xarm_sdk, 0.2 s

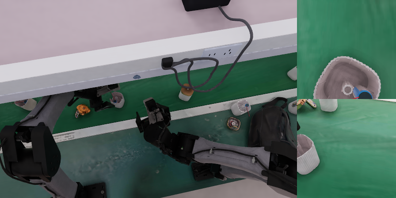R 262 -42 128, 87 21 -45, 24 -97 0, 83. L 365 104 76, 0 -60 -80, -100 -4 3, 78. Camera 55 -4 804, 35 -7 -93, -19 -98 0
right.set_servo_cartesian([261.9, -42.1, 128.5, -179.6, -63.5, 13.3])
right.set_gripper_position(762)
left.set_servo_cartesian([364.8, 103.8, 75.7, 177.6, -36.7, -86.1])
left.set_gripper_position(718)

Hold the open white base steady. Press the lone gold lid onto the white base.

right.set_servo_cartesian([268.8, -10.8, 100.2, -180.4, -65.5, 21.3])
right.set_gripper_position(758)
left.set_servo_cartesian([357.5, 146.4, 95.6, 178.6, -33.1, -81.4])
left.set_gripper_position(719)
